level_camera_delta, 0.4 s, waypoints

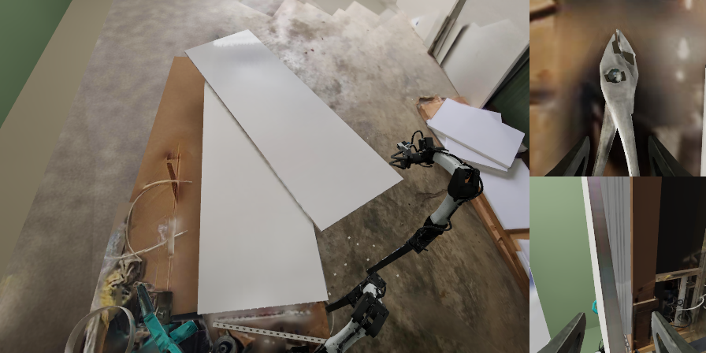R 705 1191 841, -96 28 8, 28 96 -1, 61. L 115 1387 -73, -57 82 0, -4 -3 100, 54. Camera 1402, 0 85 52, 100 0 0

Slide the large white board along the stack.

R495500496498497504499 L499431498498502503501
